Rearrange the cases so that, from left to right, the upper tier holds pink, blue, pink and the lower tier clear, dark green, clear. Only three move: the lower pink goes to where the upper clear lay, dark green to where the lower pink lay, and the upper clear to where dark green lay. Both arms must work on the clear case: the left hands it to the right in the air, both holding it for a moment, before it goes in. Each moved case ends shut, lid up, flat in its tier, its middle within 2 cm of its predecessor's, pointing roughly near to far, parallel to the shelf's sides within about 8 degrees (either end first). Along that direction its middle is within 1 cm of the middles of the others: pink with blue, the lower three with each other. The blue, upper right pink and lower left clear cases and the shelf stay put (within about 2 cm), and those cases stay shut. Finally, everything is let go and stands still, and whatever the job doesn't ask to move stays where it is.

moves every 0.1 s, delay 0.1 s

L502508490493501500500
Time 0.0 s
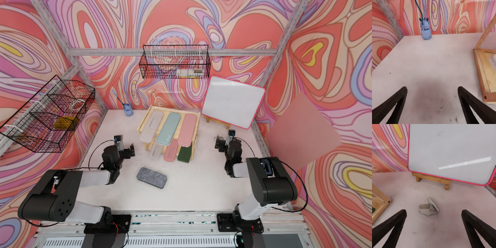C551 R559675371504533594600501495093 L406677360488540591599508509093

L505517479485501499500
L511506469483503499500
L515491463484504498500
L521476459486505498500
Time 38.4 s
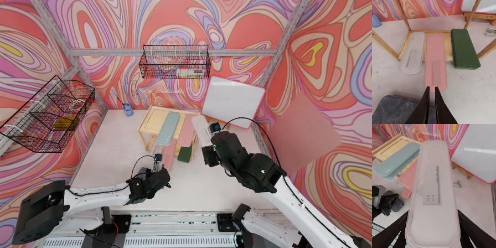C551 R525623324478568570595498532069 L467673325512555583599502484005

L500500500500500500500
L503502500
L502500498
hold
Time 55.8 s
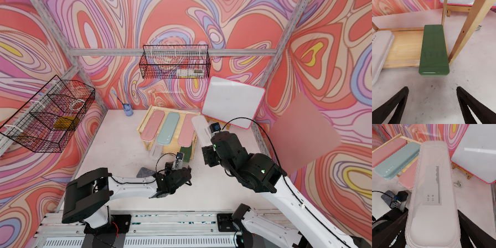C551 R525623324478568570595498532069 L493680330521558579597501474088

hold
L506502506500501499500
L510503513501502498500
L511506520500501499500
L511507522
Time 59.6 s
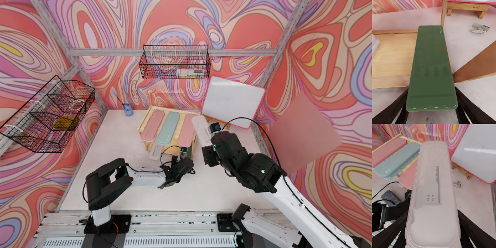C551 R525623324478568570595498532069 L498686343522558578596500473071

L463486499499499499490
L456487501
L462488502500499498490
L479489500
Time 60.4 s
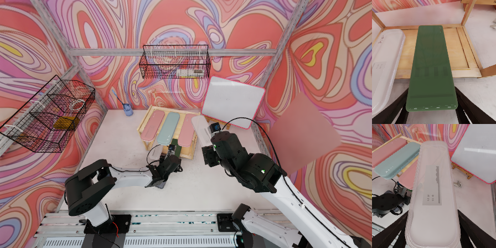C551 R525623324478568570595498532069 L479685344516561577598503478071

L493490501502502495490
L495491500502502495490
L496492500502502496490
L497493500502502496490
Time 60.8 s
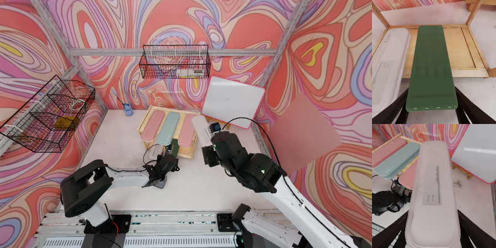C551 R525623324478568570595498532069 L477686344516561577598502479071

L496494499502502496490
L495496499501501497490
L494498499501501497490
L495497498
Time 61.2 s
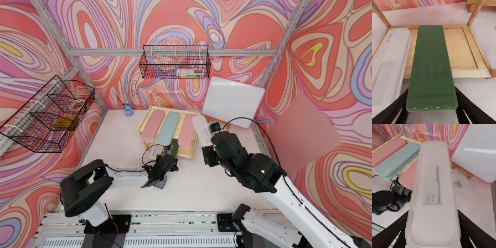C551 R525623324478568570595498532069 L476686345516560578598501479071

L496497498
L497497497
L497497497
L497497497
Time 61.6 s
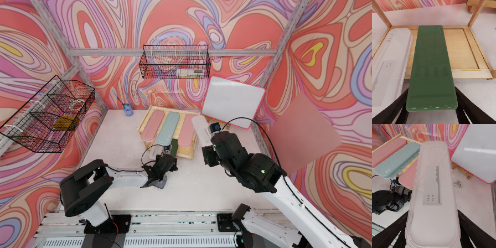C551 R525623324478568570595498532069 L475686345516560579598501479071

L497497497
L498497497
L500497498
L501497500
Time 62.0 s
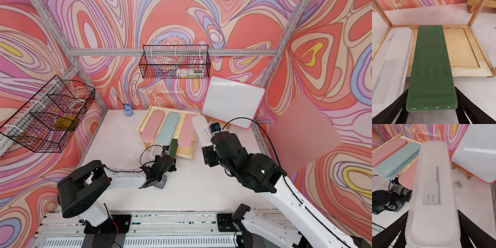C551 R525623324478568570595498532069 L474686344517560578598500478071

L502497501
L501497501
L501497501
L501497501
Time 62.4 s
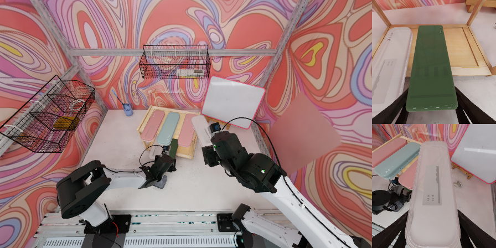C551 R525623324478568570595498532069 L474686344518560578597500477071

L501498501
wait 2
L500500501500501500490
L499502502500502500490
R499499498503504501490 L499502502500502500514
R498498496506507503490 L500501501500502500512
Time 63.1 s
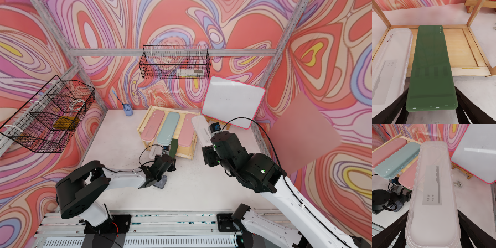C551 R525623324478568570595498532069 L474686344519560578597500477071

R489502486509506504490 L501502500500502500511
R482505477510503505490 L501503499
R481505478510503506490 L500504498
R482504479510503506490 L496504493498500501500
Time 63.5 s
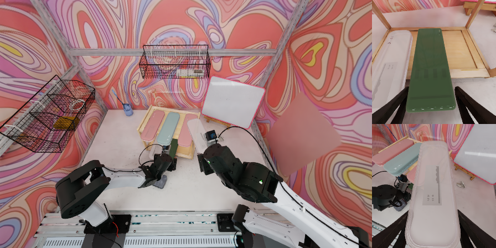C551 R519625317475563573594498534069 L474685345520559578597499476082

R482506480509503507490 L493503488498499502500
R479508476509500507490 L490502484497498503500
R488505485507502506490 L491502487498497503500
R488505485507503506490 L493501484498499503500
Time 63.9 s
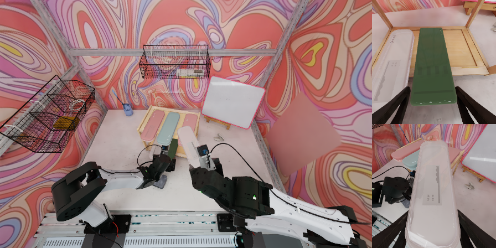C551 R511629308467557575591499541069 L473684343520559578597499476082

R486507483507502507490 L493501479498501504500
R480512475507499507490 L493498475498503505500
R480520475506500506490 L484496476498503505500
R482523479505501507490 L474496478496502505500
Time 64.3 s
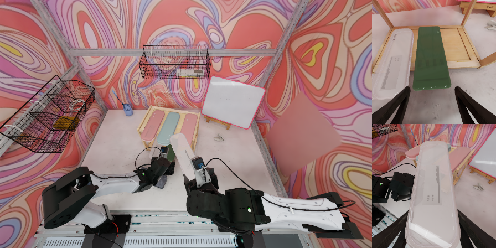C551 R505632300460552576589502546069 L472682338522559577596499473082

R483526480504502507490 L465499478495502507500
R490518489503503506490 L474503483494502507500
R490519493503504506490 L475504488494501506500
R489524496503504506490 L474505491494501505500
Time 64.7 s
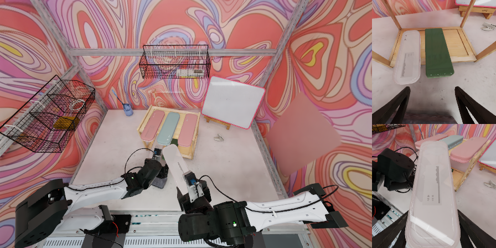C551 R499641292456550575587504549069 L466677333523560577596499472082

R487535494503503504490 L468503491494500505500
R485538502502504502490 L471500492495500504500
R484534512502506502490 L477501492495500504500
R484532520503507502490 L480505492495501504500
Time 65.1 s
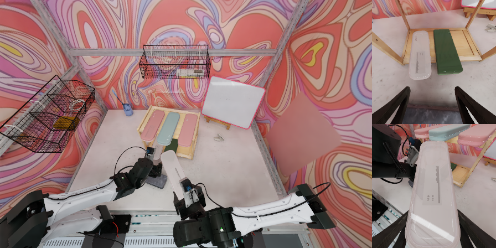C551 R495652291457550576588504547069 L457673332522560577596499474082

R488521516503505502490 L485510492494501505500
R489518521503506501490 L487510492495501504500
R489514528503507501490 L489509493495501504500
R490520537503509499490 L487507493496500503500
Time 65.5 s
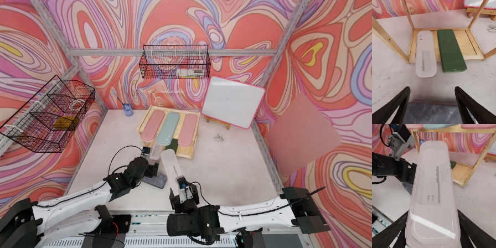C551 R491660297462548579591505540069 L453672332521561576597499474082

R493517527502506498490 L490506494496500503500
R493515527502505499490 L490507494496501503500
R493513531503506500490 L490509494495501504500
R494516539503508500490 L489508493495501504500
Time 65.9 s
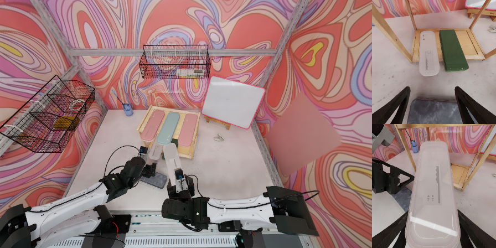C551 R488665307471547583595504531069 L451671331521561576597498475082

R496513529502506499490 L492509493495501503500
R499512526502505500490 L492507494496501503500
R503513528502506500490 L490506495496500502500
R506519535502509499490 L488505496497499502500
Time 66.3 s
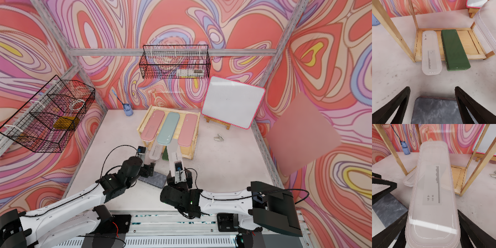C551 R488669318479545587597503522069 L448670331521562576597498475082

R507517527502507498490 L490506496497499502500
R510519522500508497490 L494508495496500503500
R513520522499509498490 L497510495496501503500
R515523522498510497490 L498510495496501503500
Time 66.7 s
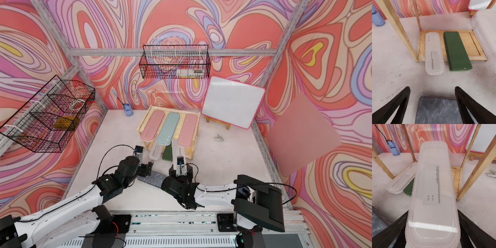C551 R491675327488545588599501513069 L446669331520561577597498476082

R518526521496515496490 L498509496496501503500
R516525516493517497490 L498509496496501503500
R512524511489518497490 L498508496497500502500
R515525506484519496490 L499506497
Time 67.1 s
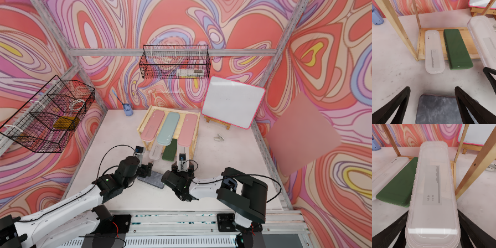C551 R494683334501550587600498499069 L446670330520562575597499475082

R509519504482516497490 L499505498
R504514502481512499490 L500504499
R506511498485507498490 L500503500
R508510498489504498490
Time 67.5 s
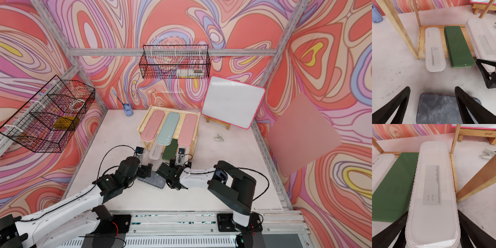C551 R492685338511561578599501485069 L446671330519564574597500475082

R508510499492503497490
R505507503494502498490
R503505504496502499490
R505507502497501497490
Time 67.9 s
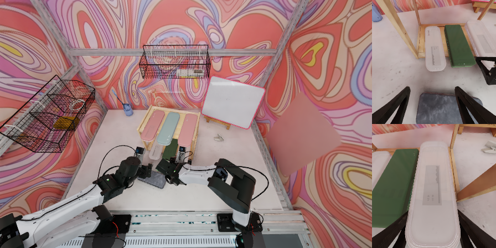C551 R493685339512566574598502483069 L445671330519564574597500475082

R508511501497501496490
R509513501497501495490 L500498501
R510513502498501496490
R508512501498501496490
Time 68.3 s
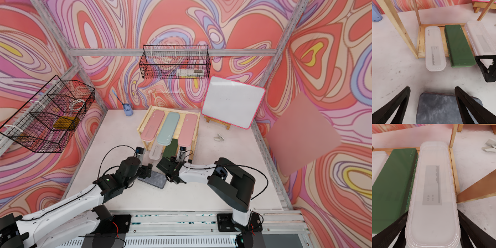C551 R493686340513567573598502481069 L445672330519564574597500476082

R507510500498500496490
R507510498498500495490
R507510497498500495490
R507510497498500495490
